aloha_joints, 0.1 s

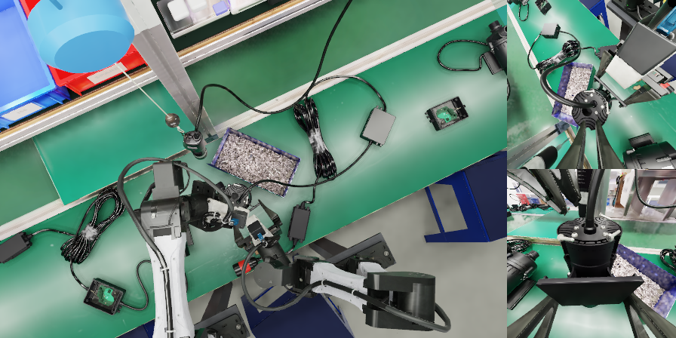R joints 60 85 21 36 51 21, 273 -17 114, 95 10 -29, 11 -99 1, 80. L joints -19 110 106 -82 36 110, 322 14 208, -14 -57 -81, -78 56 -27, 12. Camera 286 -40 1087, 9 -4 -100, -43 -90 0
[-0.335, 1.922, 1.846, -1.433, 0.633, 1.925, 0.13, 1.052, 1.488, 0.370, 0.631, 0.898, 0.374, 0.87]

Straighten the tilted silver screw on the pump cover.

[-0.303, 1.885, 1.856, -1.529, 0.617, 1.942, 0.13, 1.052, 1.488, 0.370, 0.631, 0.898, 0.374, 0.81]
